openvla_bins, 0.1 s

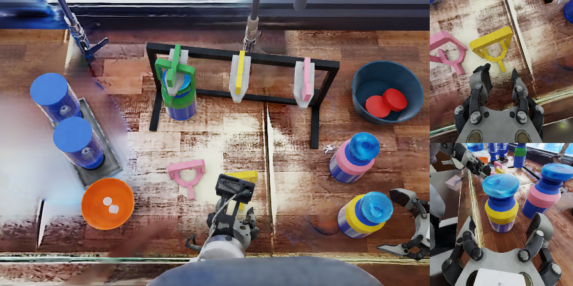R 338 152 818, -92 -26 31, 36 -86 36, 114. L 50 141 861, 20 -36 91, 96 26 -11, 41. Camera 893, 0 -38 -92

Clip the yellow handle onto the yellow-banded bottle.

124 127 129 128 127 128 244 128 127 131 128 127 128 84
